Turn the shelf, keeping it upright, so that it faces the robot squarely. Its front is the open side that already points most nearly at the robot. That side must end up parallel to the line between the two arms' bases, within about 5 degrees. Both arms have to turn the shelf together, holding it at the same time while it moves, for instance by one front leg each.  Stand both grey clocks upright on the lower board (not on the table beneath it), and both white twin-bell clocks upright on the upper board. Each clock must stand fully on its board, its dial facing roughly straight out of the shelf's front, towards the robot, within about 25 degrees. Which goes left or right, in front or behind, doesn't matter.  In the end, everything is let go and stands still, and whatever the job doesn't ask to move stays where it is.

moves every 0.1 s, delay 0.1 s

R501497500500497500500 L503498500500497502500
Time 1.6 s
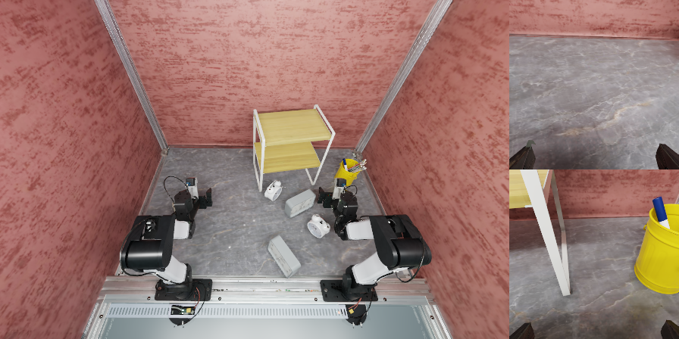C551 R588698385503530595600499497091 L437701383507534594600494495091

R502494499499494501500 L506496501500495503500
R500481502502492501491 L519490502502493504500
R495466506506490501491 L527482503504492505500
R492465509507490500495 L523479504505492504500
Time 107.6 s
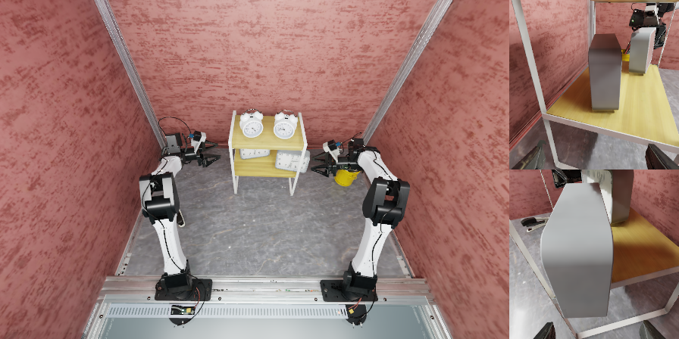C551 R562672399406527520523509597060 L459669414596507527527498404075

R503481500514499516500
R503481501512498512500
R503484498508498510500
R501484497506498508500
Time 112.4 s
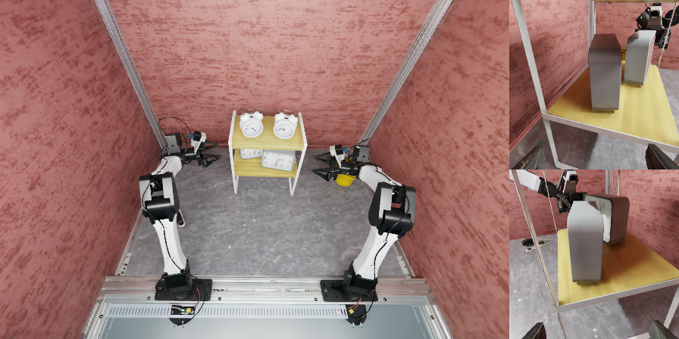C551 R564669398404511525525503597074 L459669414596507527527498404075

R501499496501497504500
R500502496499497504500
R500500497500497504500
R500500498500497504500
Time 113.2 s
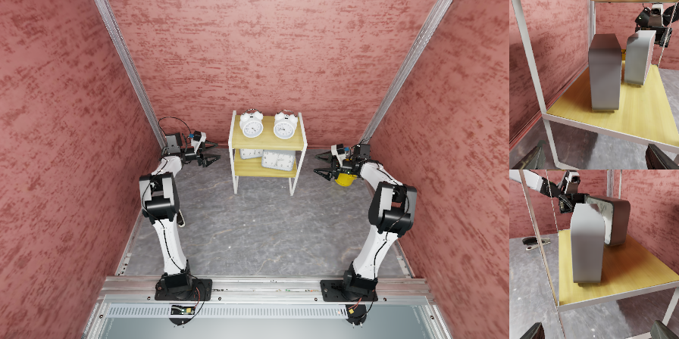C551 R565668398404511524524501597076 L459669414596507527527498404075

R500498497500498504500
R500498496499497504500
R500497496499497504500
R500497496499497504500
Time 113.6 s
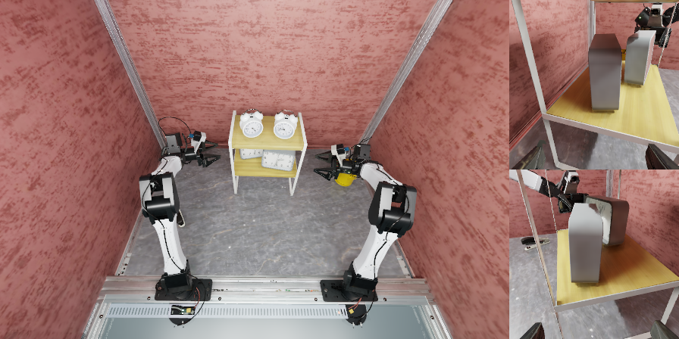C551 R565668398404511524525501597076 L459669414596507527527498404075

R500496497501497504500
R500497498501498504500
R500498498500498504500
R500498498500498504500
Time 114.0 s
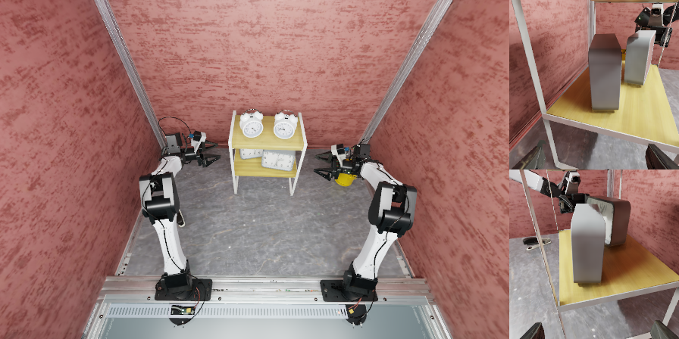C551 R565668398404511524524501597076 L459669414596507527527498404075

R500498498500498504500
R500499497499498504500
R500499496499498504500
R499499496499498504500
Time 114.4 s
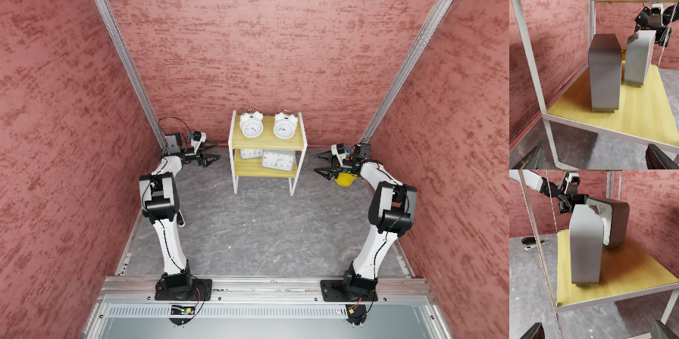C551 R565668398404511524524500597076 L459669414596507527527498404075

R499499496499498504500
R500499496499498504500
R500498496499498504500
R499497496499497504500
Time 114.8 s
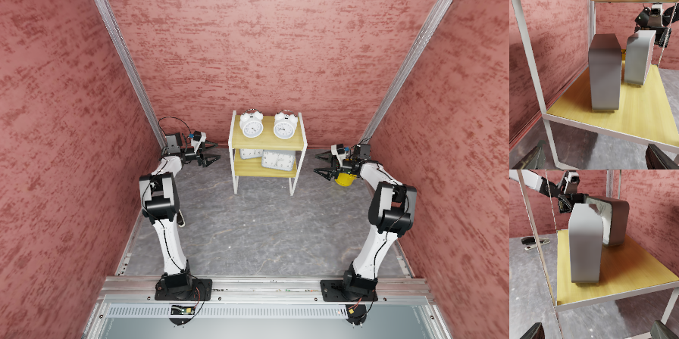C551 R565668398404511524524500597076 L459669414596507527527498404075

R499497496499497504500
R499497496499497504500
R500496497500498504500
R500496498501498504500
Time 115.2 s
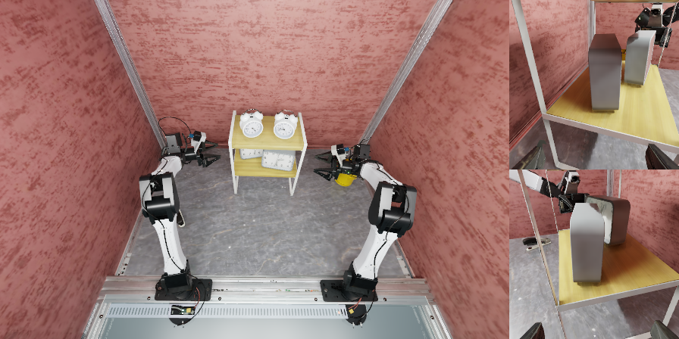C551 R565668398404511524524502597076 L459669414596507527527498404075

R500496498501498504500
R500497498501498504500
R500498496500498504500
R499497496500497504500
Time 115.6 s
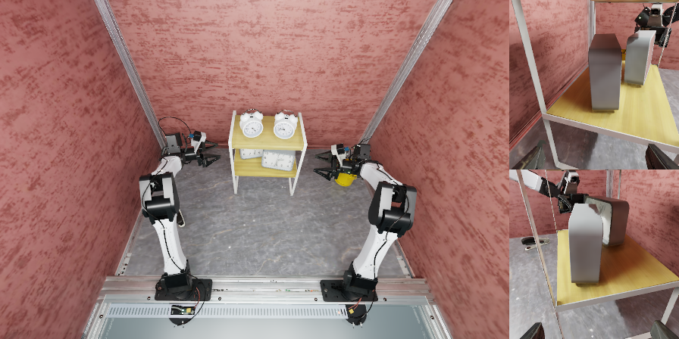C551 R565668398404511524524501597076 L459669414596507527527498404075

R499496495500497504500
R499496496500497504500
R500495496500497504500
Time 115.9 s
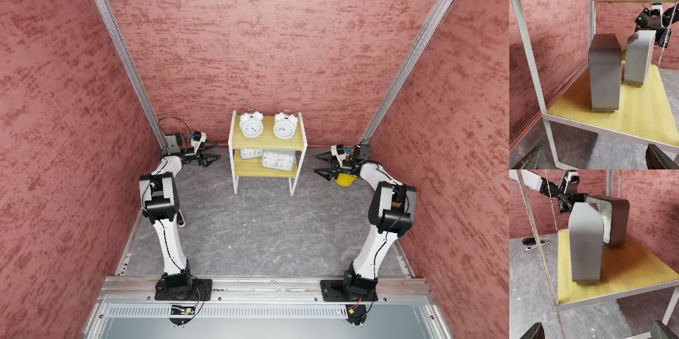C551 R565669398404511524524502597076 L459669414596507527527498404075

done
